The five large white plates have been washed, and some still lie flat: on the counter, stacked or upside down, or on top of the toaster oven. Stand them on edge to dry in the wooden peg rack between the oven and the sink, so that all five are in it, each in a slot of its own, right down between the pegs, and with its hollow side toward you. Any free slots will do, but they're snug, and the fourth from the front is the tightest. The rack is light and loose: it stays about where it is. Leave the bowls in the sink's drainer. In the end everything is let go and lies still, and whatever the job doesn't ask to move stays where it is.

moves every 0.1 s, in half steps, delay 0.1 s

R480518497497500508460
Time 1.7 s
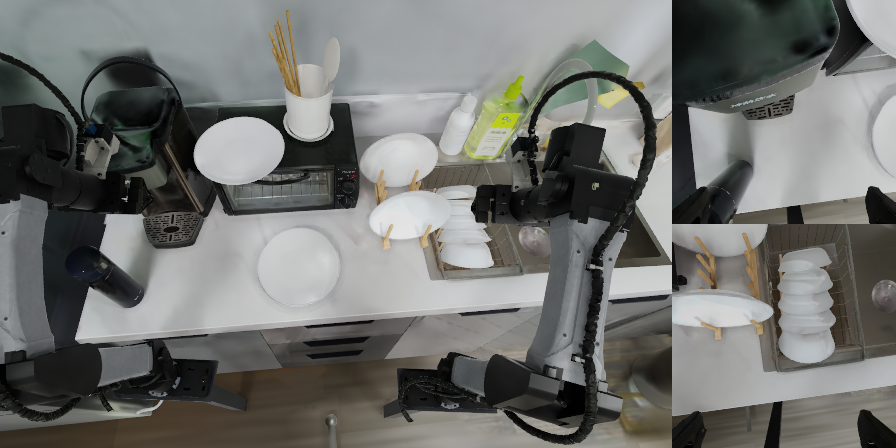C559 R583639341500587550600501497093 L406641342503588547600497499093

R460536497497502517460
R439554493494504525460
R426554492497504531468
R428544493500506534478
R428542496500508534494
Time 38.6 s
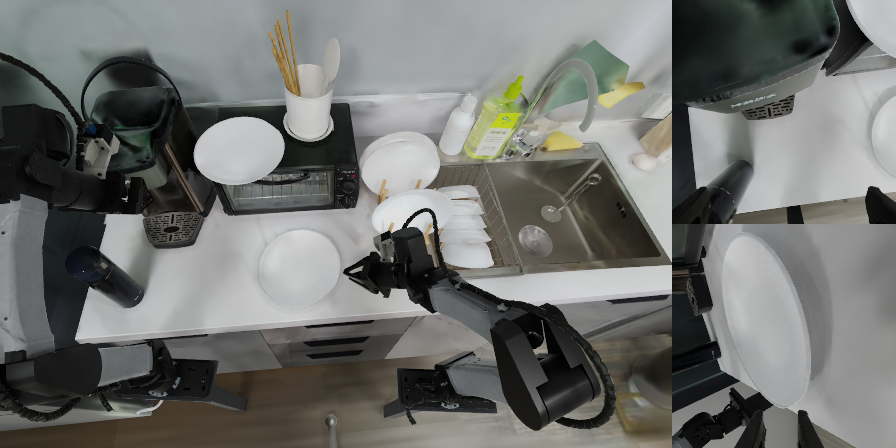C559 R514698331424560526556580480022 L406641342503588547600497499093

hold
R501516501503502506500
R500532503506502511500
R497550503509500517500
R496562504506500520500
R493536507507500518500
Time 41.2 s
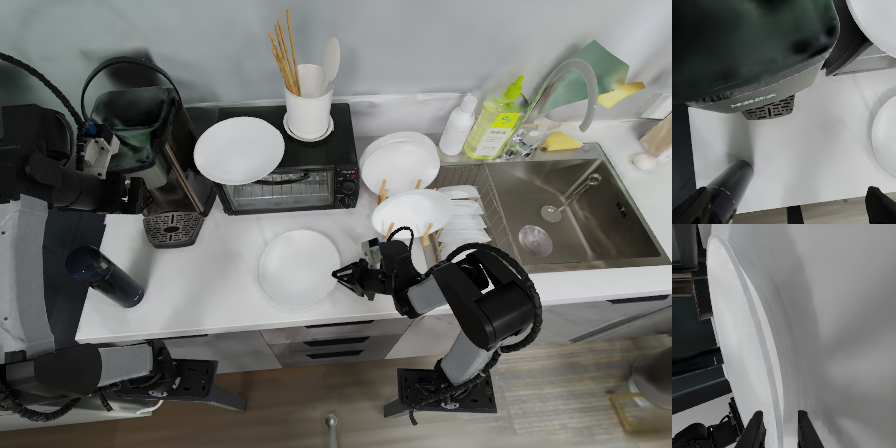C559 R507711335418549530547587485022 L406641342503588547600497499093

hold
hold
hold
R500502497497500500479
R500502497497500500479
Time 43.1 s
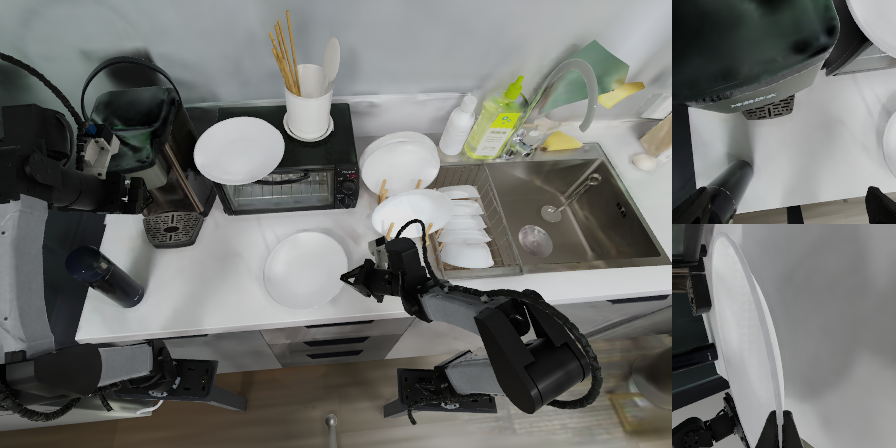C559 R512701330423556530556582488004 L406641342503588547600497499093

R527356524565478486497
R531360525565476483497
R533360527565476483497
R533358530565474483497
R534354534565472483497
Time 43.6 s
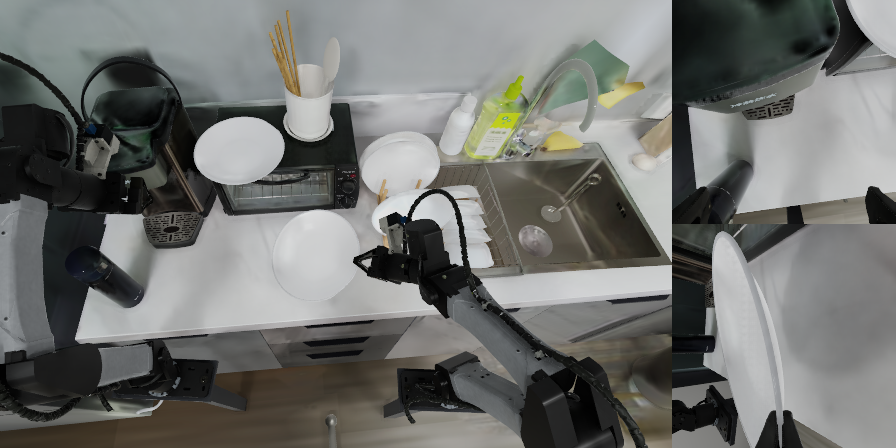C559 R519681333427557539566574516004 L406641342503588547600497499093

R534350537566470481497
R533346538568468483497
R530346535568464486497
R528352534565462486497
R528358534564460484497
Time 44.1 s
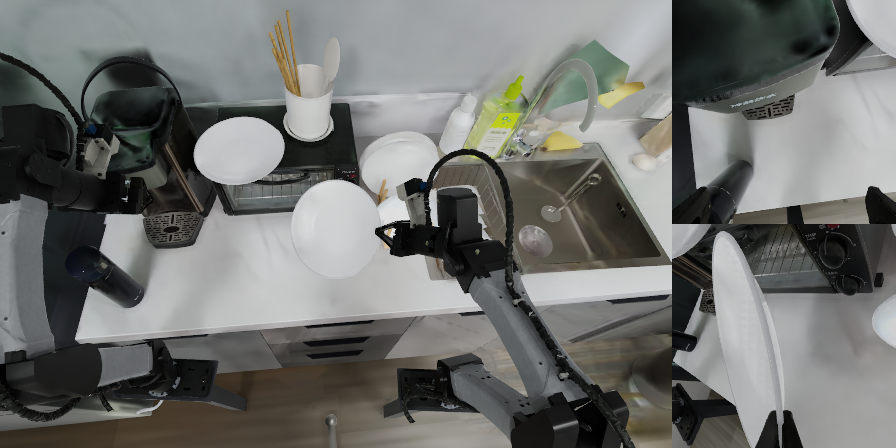C559 R529663341433557548574555539004 L406641342503588547600497499093

R530360532564460484497
R528360531565460486497
R530362530566460487497
R528364528566458487497
R530368530566460487497
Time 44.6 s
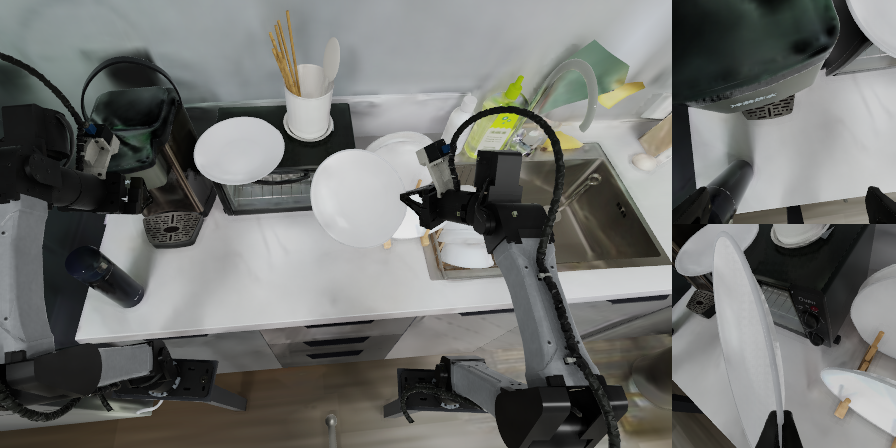C559 R540642351435553554573526563004 L406641342503588547600497499093

R531370528566460487497
R533376527566460484497
R535380527566460484497
R535390527565462483497
R537400525565462483497
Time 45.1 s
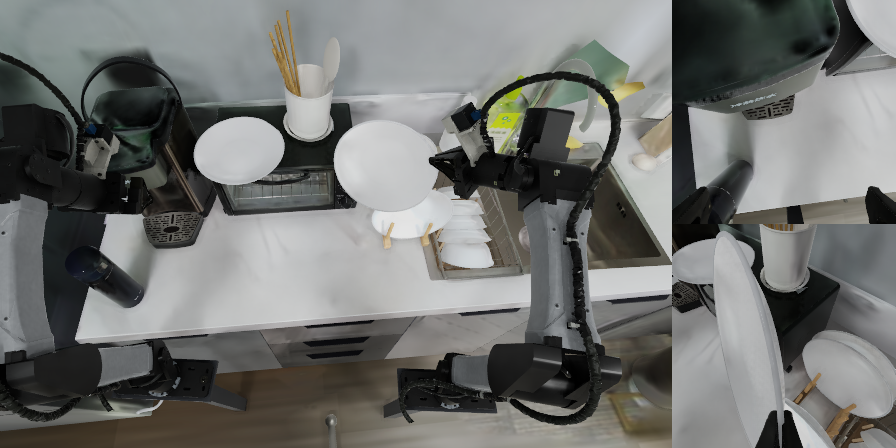C559 R552626361434547559565494576004 L406641342503588547600497499093

R540410525564462481497
R543418525562464480497
R543428525561464479497
R543436522561464479497
R534456517555466481497
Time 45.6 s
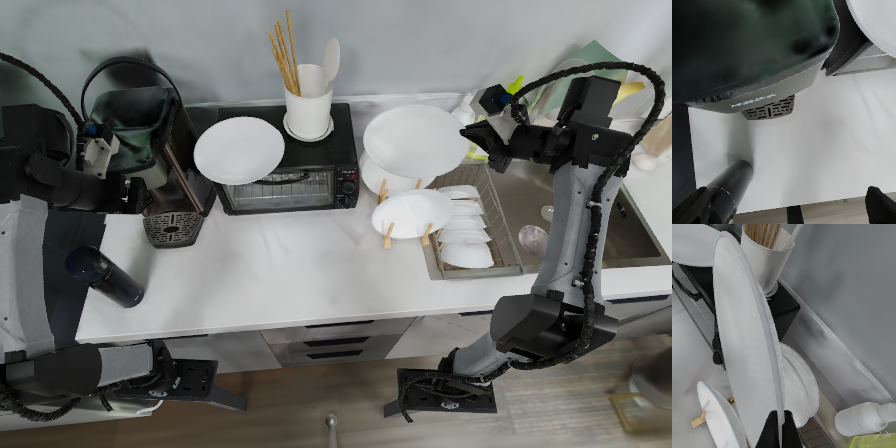C559 R565618372435542563550462577004 L406641342503588547600497499093

R527474513549468484497
R511502506538472490497
R503516506530474496497
R493534507520478503497
R489540511514482506497
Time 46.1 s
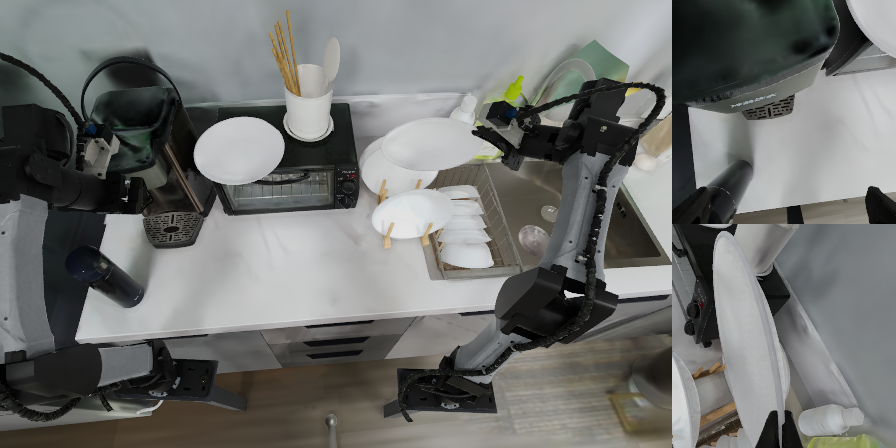C559 R573625376435543562536446576004 L406641342503588547600497499093

R487514510516486507497
R489508514513488507497
R489506517510488507497
R487508516509488508497
R487518516503490508497
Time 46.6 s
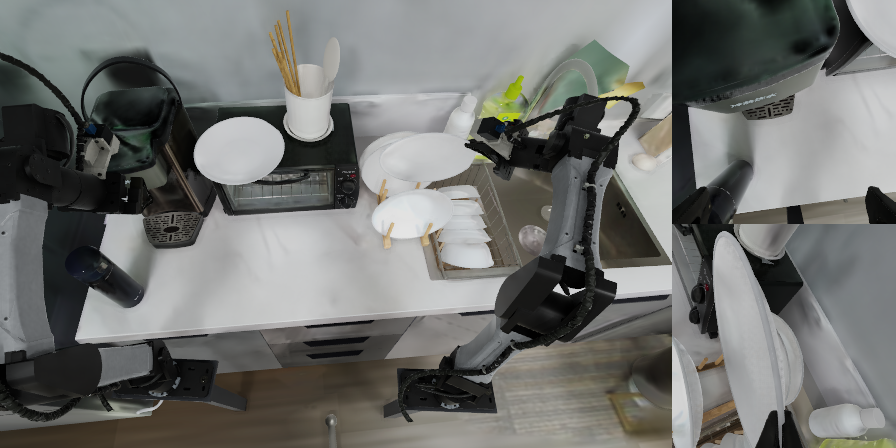C559 R573636379433545559534448578004 L406641342503588547600497499093

R487516513504492507497
R487508513507492507497
R487502510507492507497
R487494510509492508497
R489490509509492508497
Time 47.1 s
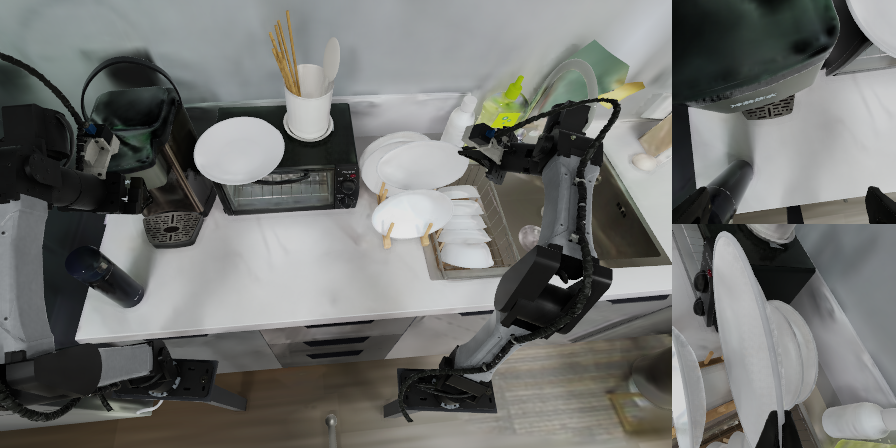C559 R573643381433549556534452581004 L406641342503588547600497499093

R487490507507492510497
R487492507507492510497
R487492507507492510497
R487492507507492510497
R487486504509492511497
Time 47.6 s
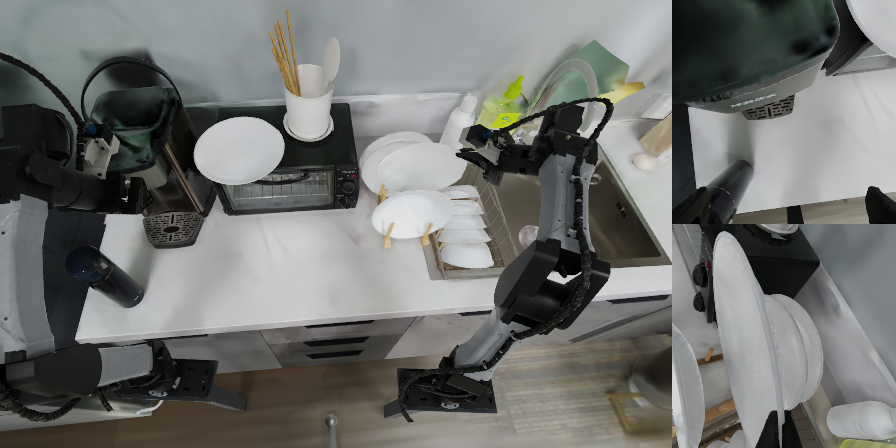C559 R573646382434551555533454582004 L406641342503588547600497499093

R487482501510492510497
R486478500510492510497
R486476500510492510497
R486476500511492511497
R486474500511492511497
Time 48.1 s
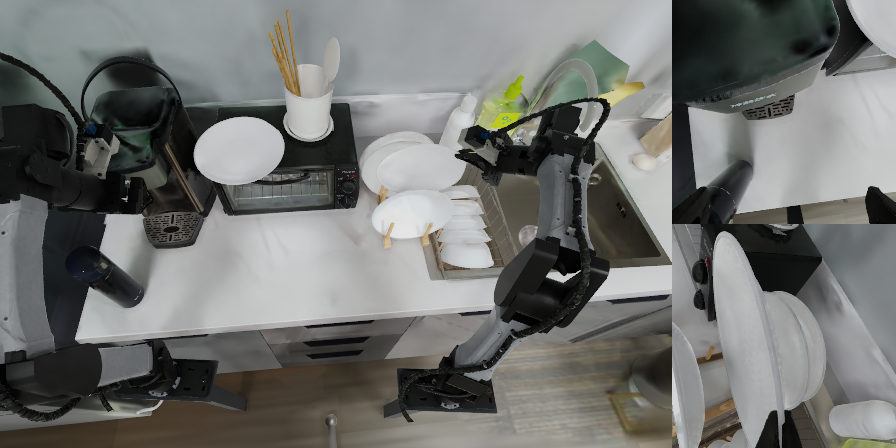C559 R573648383434551554533455583004 L406641342503588547600497499093

R487476499511492511497
R486474497509492511497
R487476496507492510497
R489480494506494508497
R493484496504496507497
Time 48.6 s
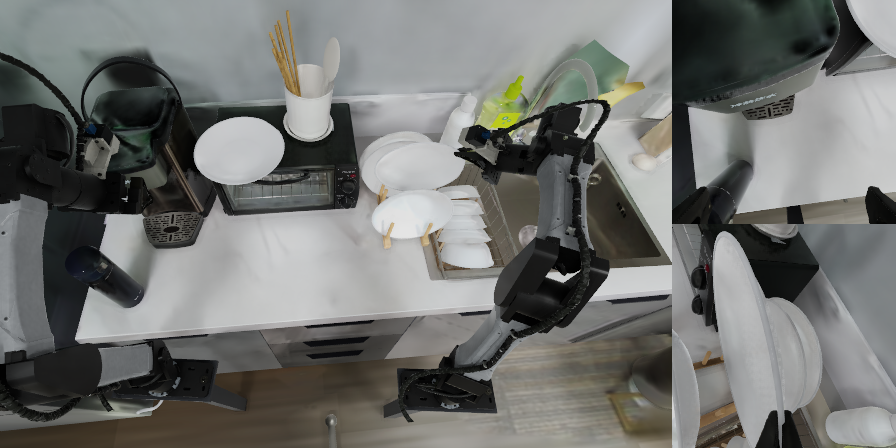C559 R572646383431548555533453582004 L406641342503588547600497499093

R497488497
R499492499
R501494499
R503496500
R503496500
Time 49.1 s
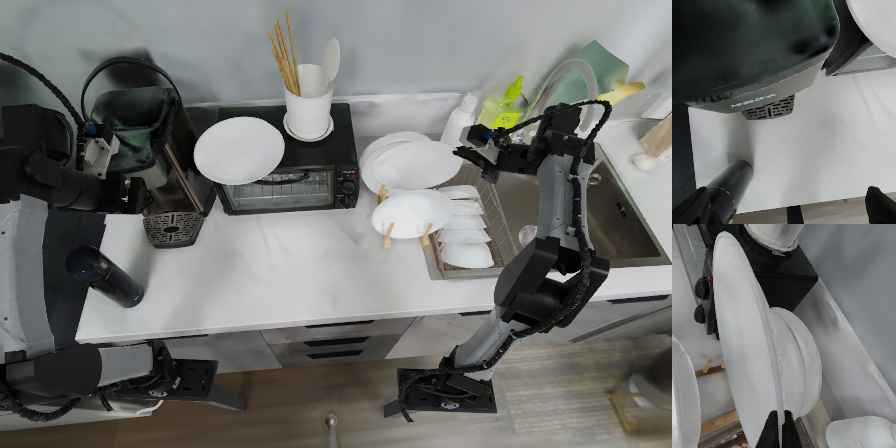C559 R571645383429545554532453582004 L406641342503588547600497499093

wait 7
R501502501
R501506501503500500497
R503516503504498499497
R503526506506498500497
R501542504501496501497
R499552504
R499556507497496500497
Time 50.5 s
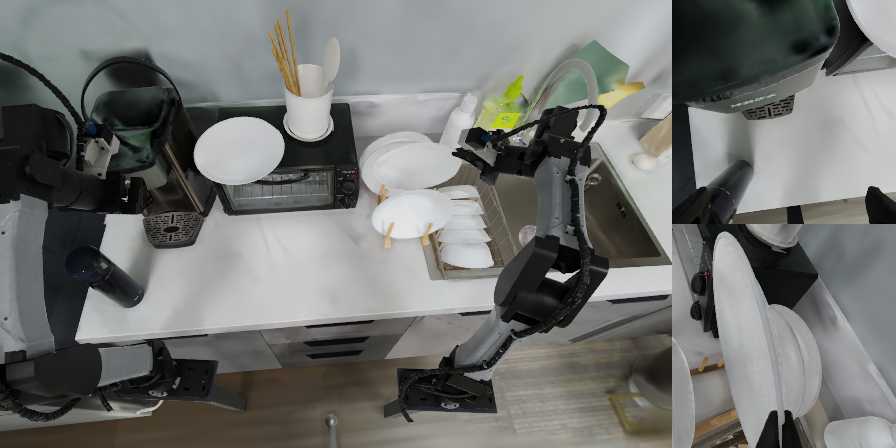C559 R571648384429545554532452581004 L406641342503588547600497499093

R500564508494498500497
R499570510493498501497
R501580510490498501497
R501590513486498500497
R501592513483498500497
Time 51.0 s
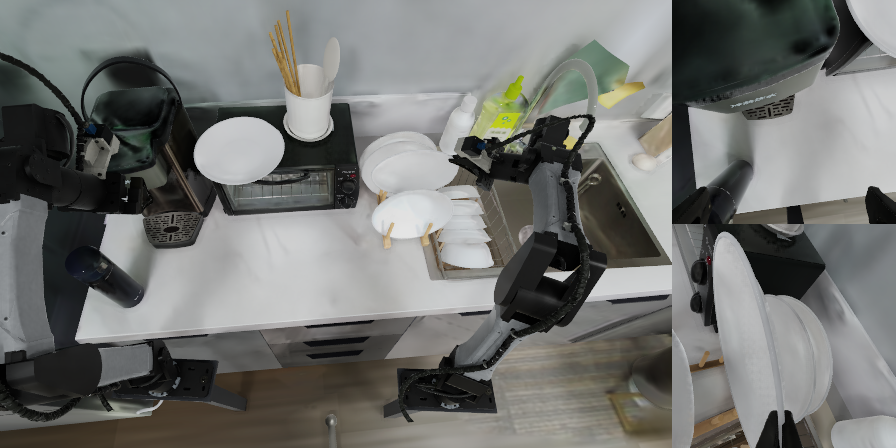C559 R571654385429545554532452582004 L406641342503588547600497499093

R500594508482498499497
R497590506482498499497
R497582503483500497497
R497576503483500497497
R499572501483500494497
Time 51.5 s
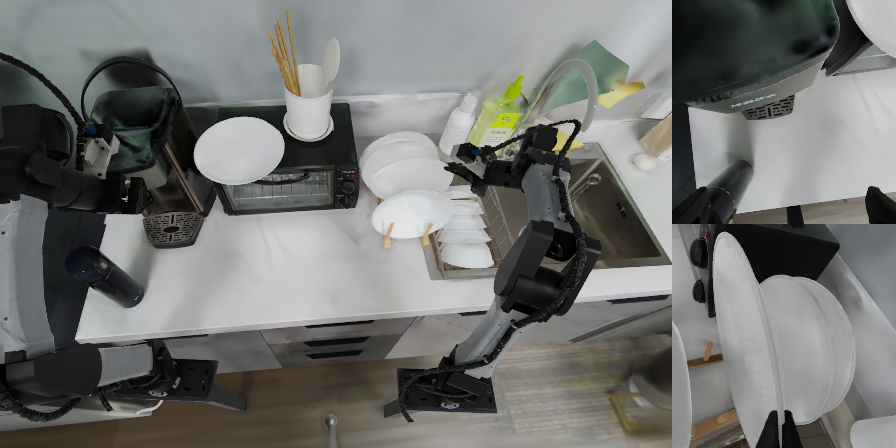C559 R572663386428547551532457585004 L406641342503588547600497499093

R499568501483500494497
R497568500483500494497
R499560499484500496497
R499560499484500496497
R500562500484500496497
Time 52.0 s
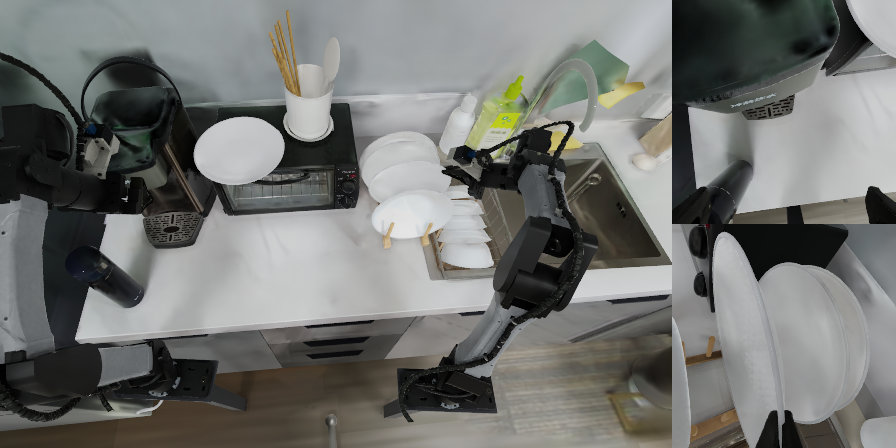C559 R572667387428548549532460586004 L406641342503588547600497499093

R500562500486500494497
R499558499487500496497
R499550499489500494497
R499548499489500494497
R499548499489500494497
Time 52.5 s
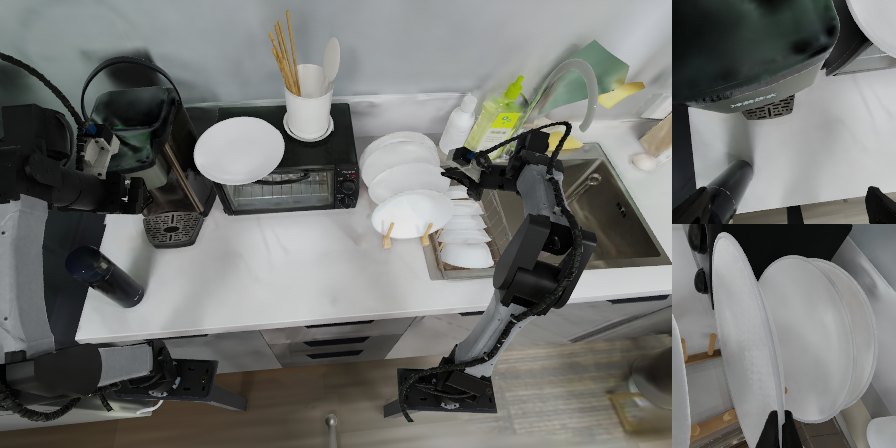C559 R572669387427549548532462587004 L406641342503588547600497499093

R499548499489500494497
R499544499490500496497
R501532496493500496497
R503520494
R503520494
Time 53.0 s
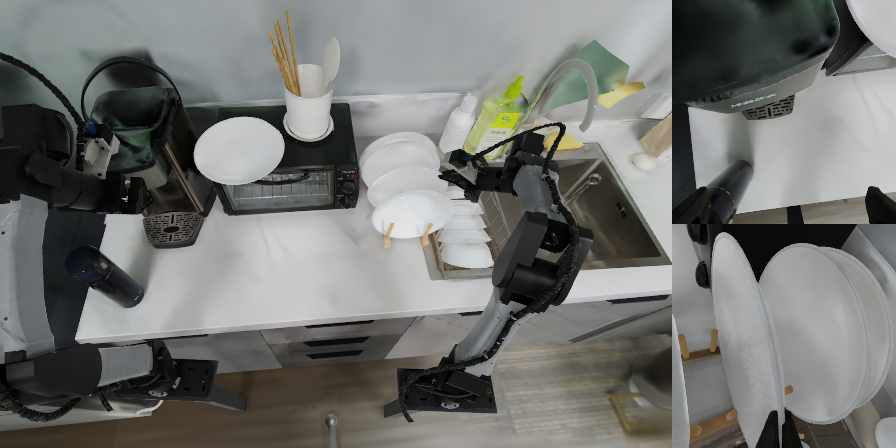C559 R571673388428551547531464588004 L406641342503588547600497499093

R501520496
R503520494494500497497
R504518496494502497497
R504518496494502497497
R504518496493502496497
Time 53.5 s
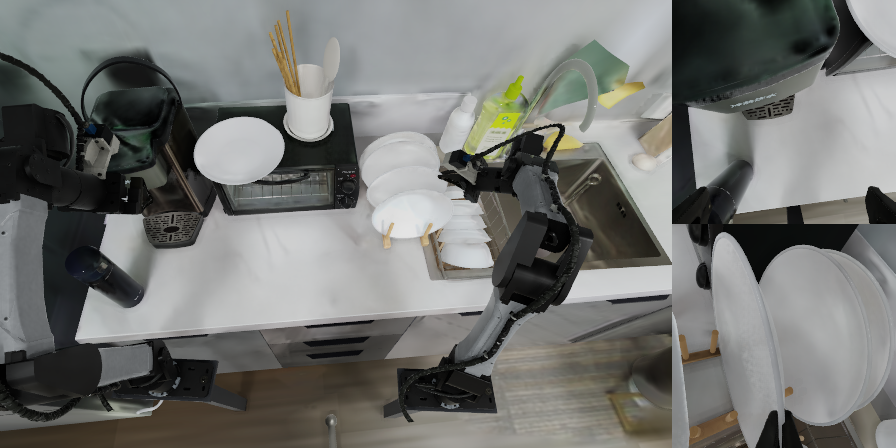C559 R571673388427550547531464588004 L406641342503588547600497499093

R504516496493502496497
R504516496493502496497
R504516496496502496497
R504514496494502497497
R503514497494502497497
R503514497496502496497
R503514497496502496497
R503514497494502497497
R503514497494502497497
R503514497496502496497
R503514497494502497497
R503514497494502497497
R503514497494502497497
R504512496494502497519
R504512496496502496519
R507504493496500499514
R506470497504498504500
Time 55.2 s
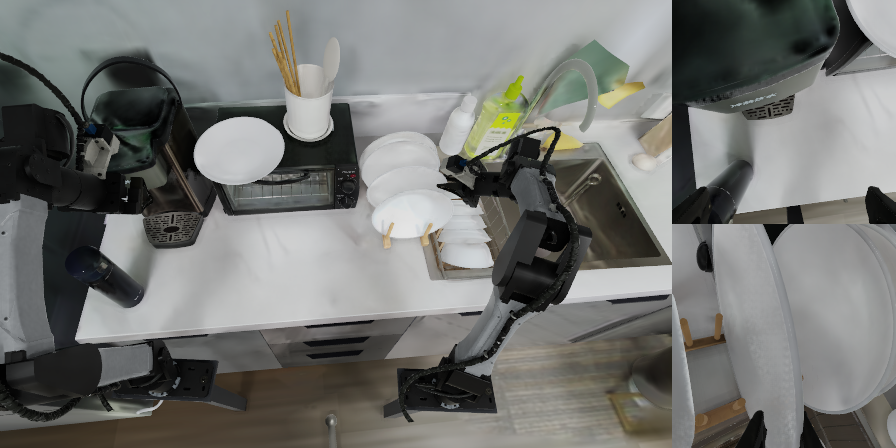C559 R572679387430556545531467589021 L406641342503588547600497499093

R516442493510498507500
R527426490511498508500
R531406486510502510500
R530390481509506514500
R507380482500512520500
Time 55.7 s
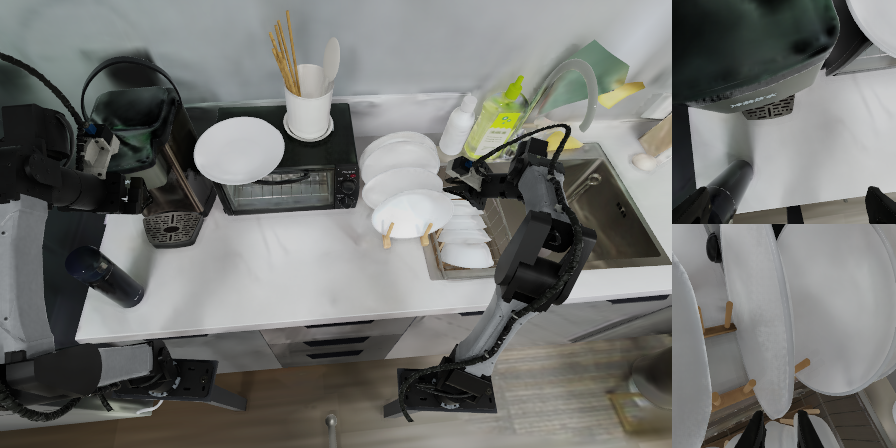C559 R576677384431559543531470590022 L406641342503588547600497499093

R487368482496516524500
R465356485492524528500
R449346486489530531500
R431350490486534534500
R424362492482536535500
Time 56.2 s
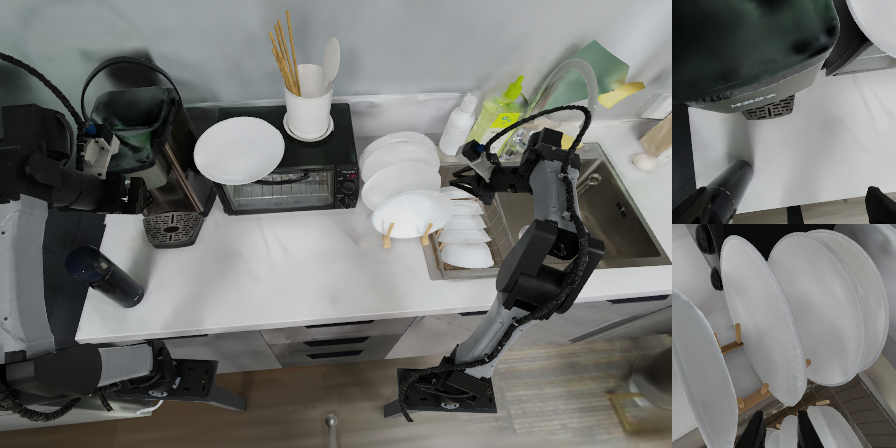C559 R575665380432558544545485588022 L406641342503588547600497499093

R421380495479540535500
R421398495478542537500
R417408496478542537500
R414408499480542537500
R412410503483542537500
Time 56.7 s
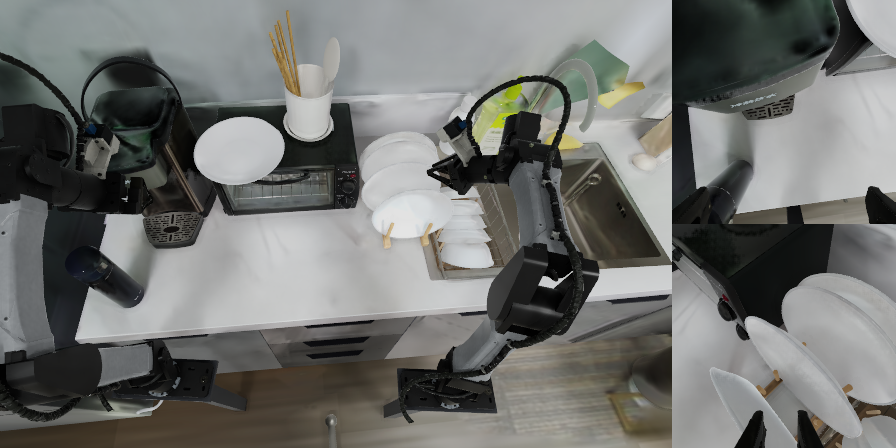C559 R558656378434560546564511576022 L406641342503588547600497499093

R412412503485542538500
R441416506494532531500
R441418506496532530500
R432418506494534531500
R442422502500526528500
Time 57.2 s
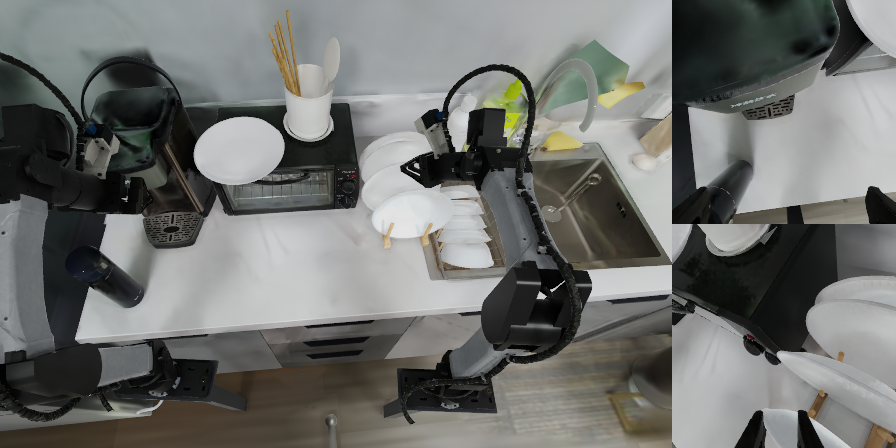C559 R543654377438562549576532556022 L406641342503588547600497499093

R431416499500526531500
R429416500499532533500
R443416503502528530500
R431416499502528533500
R429416500499532535500
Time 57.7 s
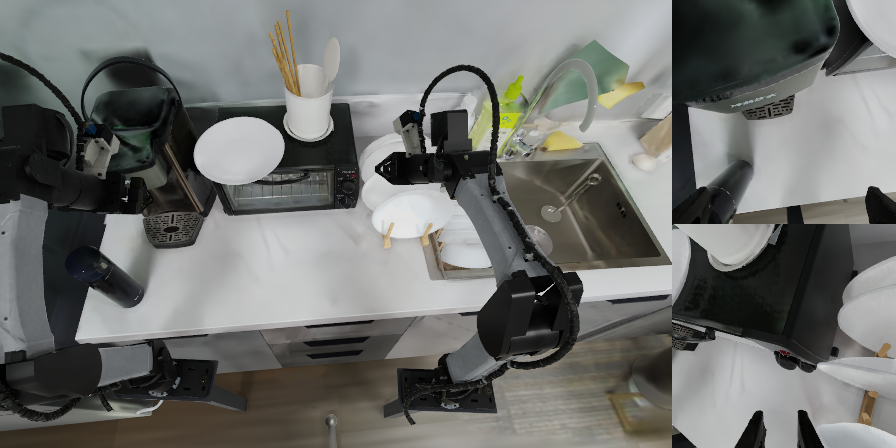C559 R530654375441564550581545537022 L406641342503588547600497499093

R443416503504526533500
R432416500503526534500
R428416502500532537500
R439418504503528534500
R428420502500528537500
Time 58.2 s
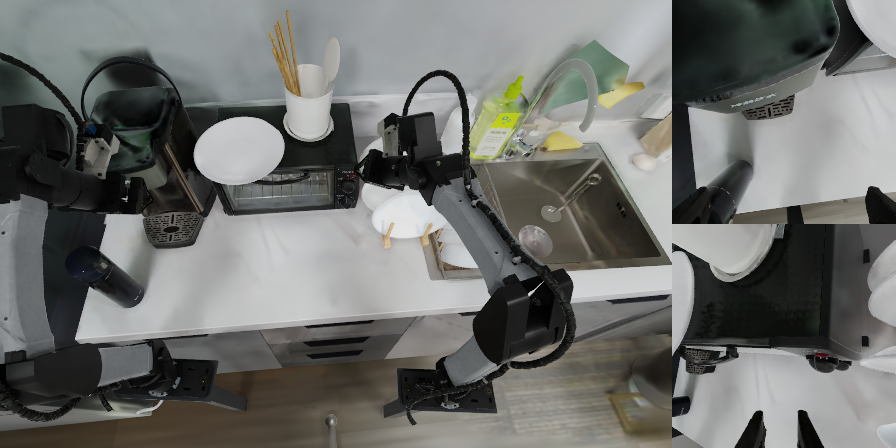C559 R517654373445565552582555517022 L406641342503588547600497499093

R426422509497532540500
R438422514502528535500
R422422513500528540500
R419424513499532541500
R429420514502528538500
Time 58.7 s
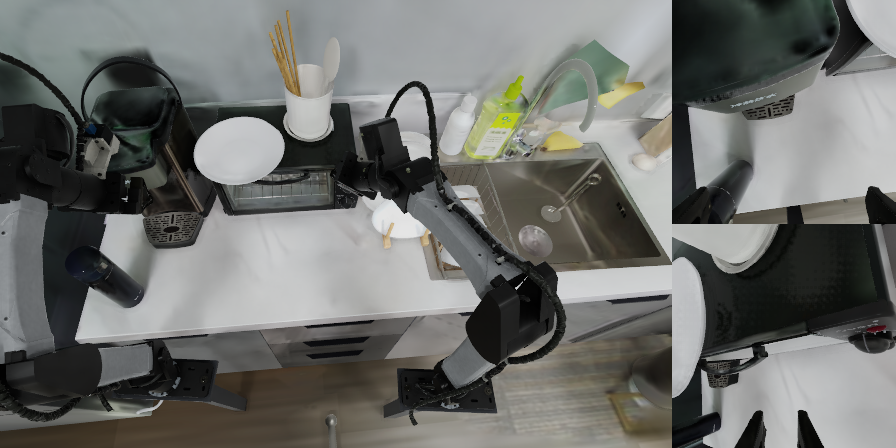C559 R505655371449567554578562497022 L406641342503588547600497499093

R421422512502528541500
R417422513499532544500
R428422513502528541500
R418424509499530544500
R419426510496532544500
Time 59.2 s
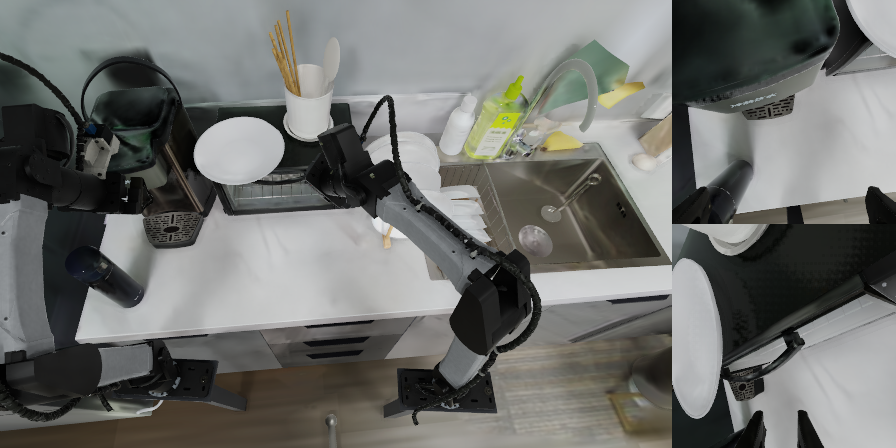C559 R491657369452568555570568478022 L406641342503588547600497499093

R427424512499530544500
R431428507499526541500
R442432507497524540500
R445428510500522537500
R451430507500518534500
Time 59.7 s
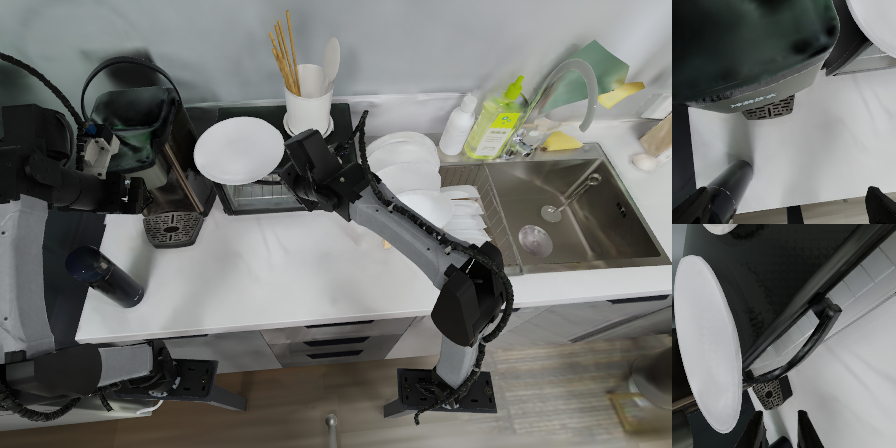C559 R480657368454567558559572463022 L406641342503588547600497499093

R460432506502514533500
R466434506502512530500
R469434506503510528500
R466434506504508527500
R466436503504506527500
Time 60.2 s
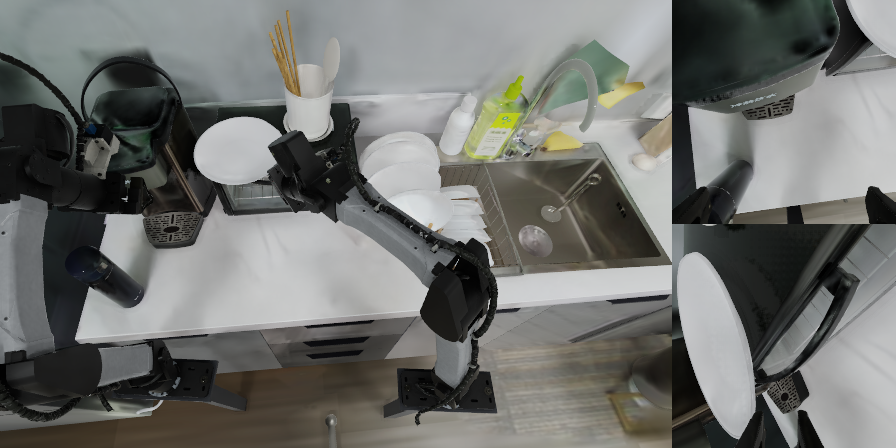C559 R474657368456567560550574454022 L406641342503588547600497499093

R465436502504506527500
R467436504504506527500
R472434506506504525500
R477434506507502524500
R482432507509500523500
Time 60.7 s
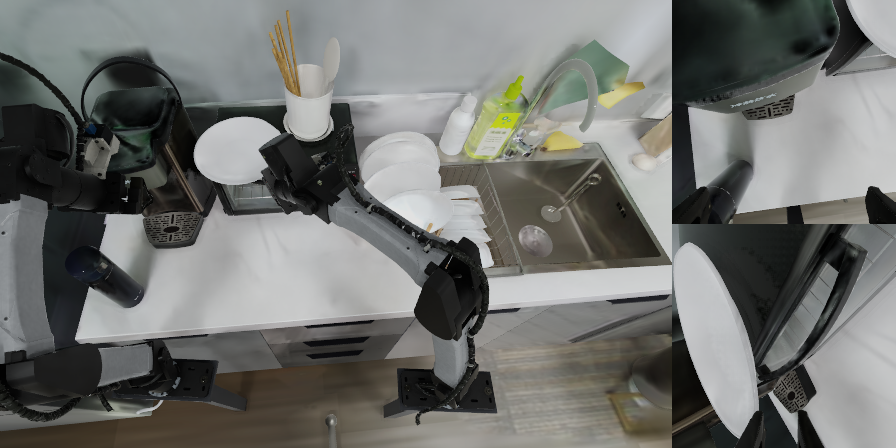C559 R471658367456567560546574451022 L406641342503588547600497499093

R482432507509500523500
R482432507509500523500
R480432506509498520500
R482440504507498518500
R487456501506498514500
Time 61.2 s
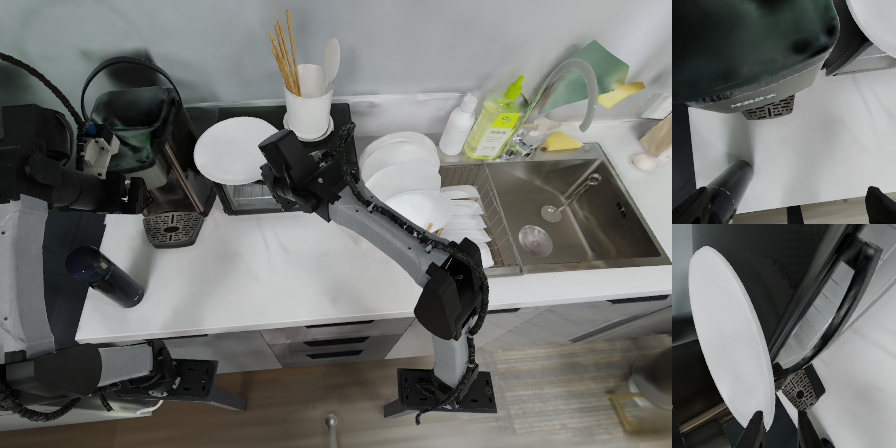C559 R470653368454564562542577451022 L406641342503588547600497499093

R490478499503496508500
R494488497501496507500
R497490497
R500492497
R504496499
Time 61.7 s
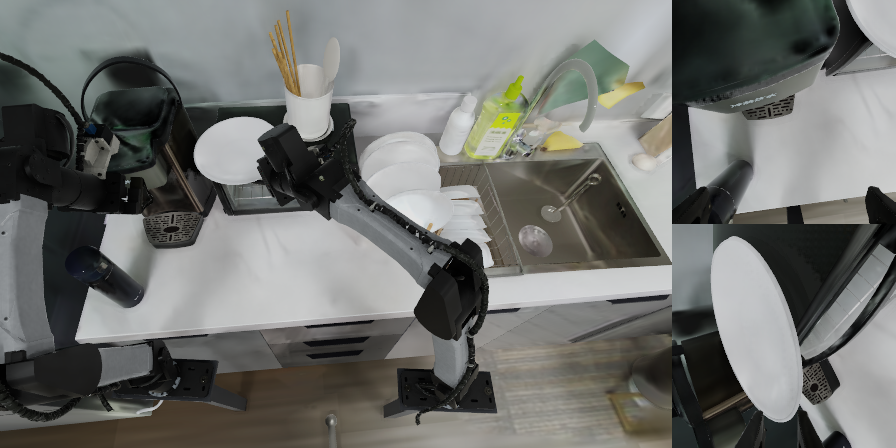C559 R468650368450560562538580453022 L406641342503588547600497499093

R506498497
R507498499
R507496499
R506494500
R504496499
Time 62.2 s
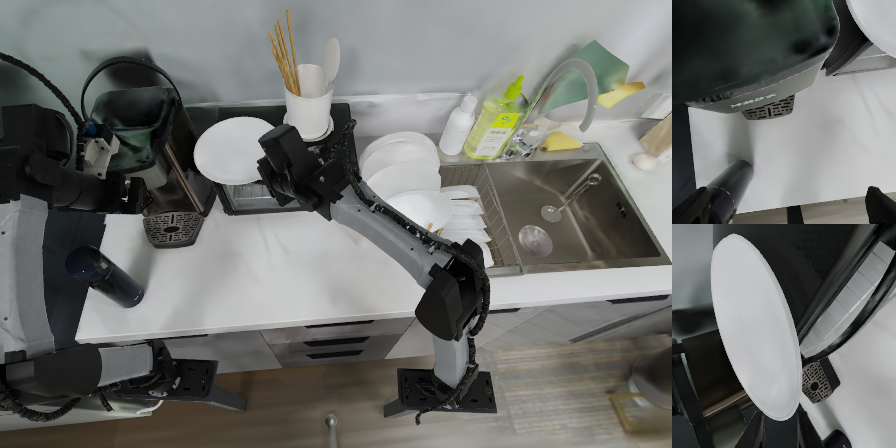C559 R468650368450560562538580453022 L406641342503588547600497499093

hold
hold
R501504501
hold
R504514499507502504500
R507524496513502510500
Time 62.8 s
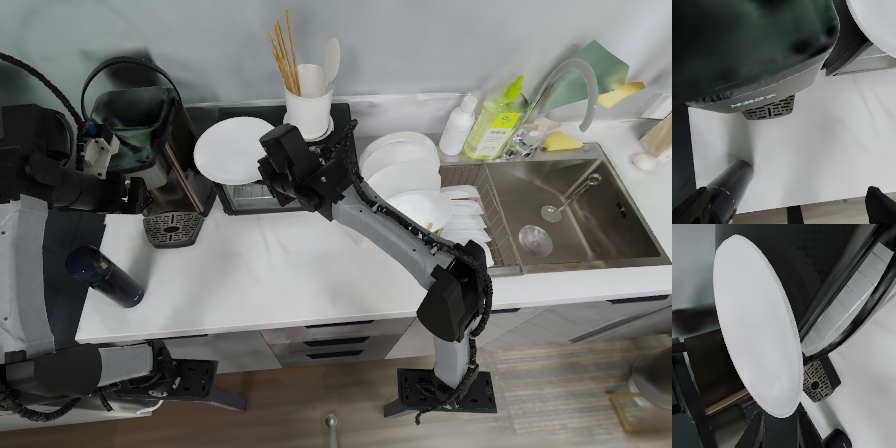C559 R469650368449560562538580454022 L406641342503588547600497499093

R507530499518502513500
R497514508524502518500
R483492523524502518500
R475482531520502514500
R477474528517500511500
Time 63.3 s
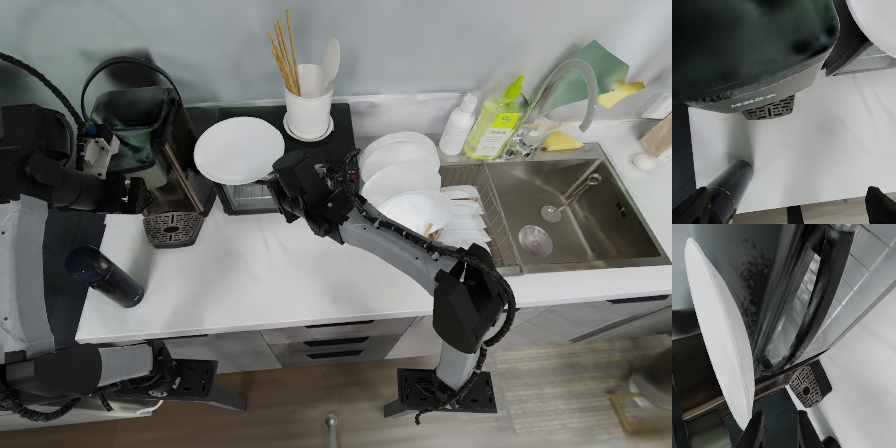C559 R471659366447554565534584457022 L406641342503588547600497499093

R479490527511502506500
R482504527507502501500
R482514527
R482518527
R479516527
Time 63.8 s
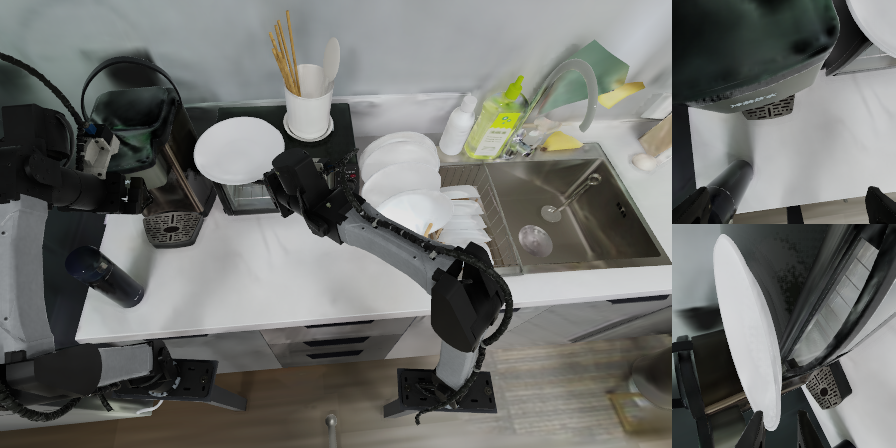C559 R469656368444548567529588461022 L406641342503588547600497499093

R479514527
R479512527
R483512523
R487510518
R489510517
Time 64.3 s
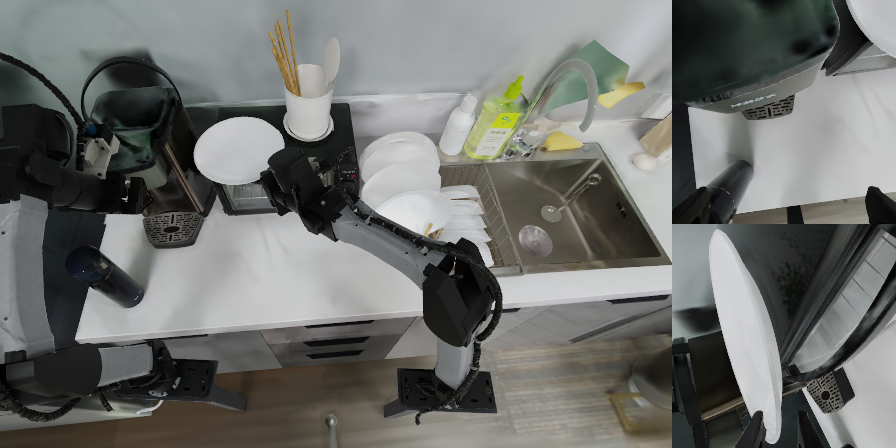C559 R466657370444548567529588461022 L406641342503588547600497499093

R490508518
R492508517
R490508516
R493512513
R497510508
R500502506
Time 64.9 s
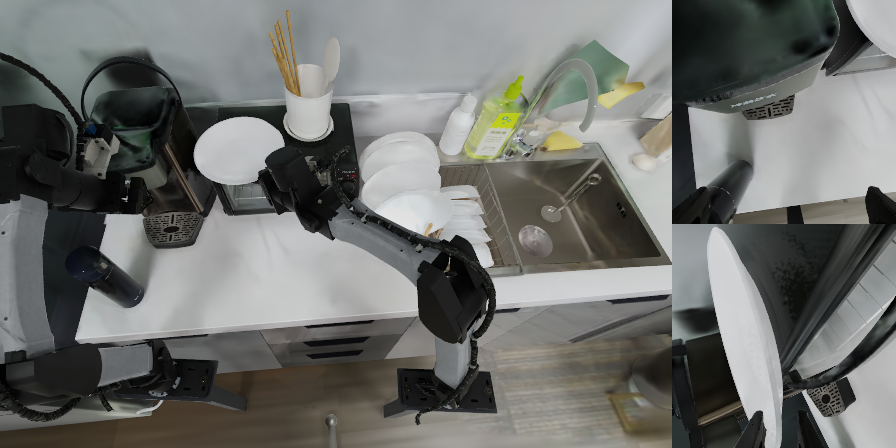C559 R465659372445548568530587462022 L406641342503588547600497499093

R500496503
R500494503
hold
hold
hold
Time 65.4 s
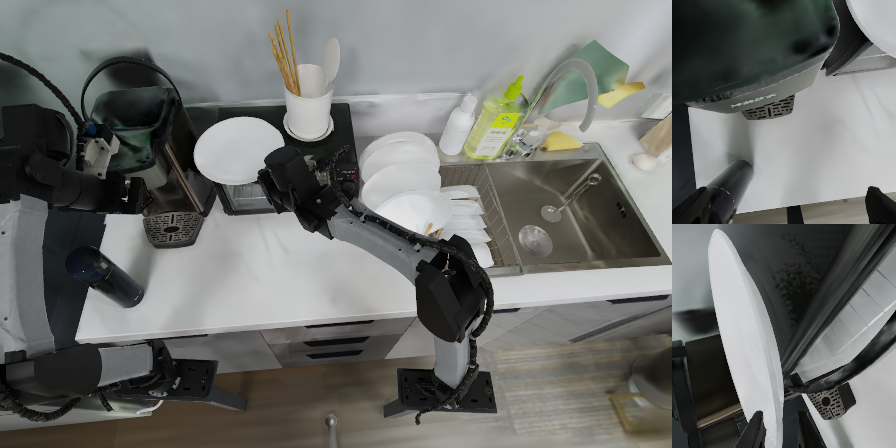C559 R465659372445548568530588463022 L406641342503588547600497499093

R501500501499500499479
R500500500499500499479
R501502499499500499493
hold
hold
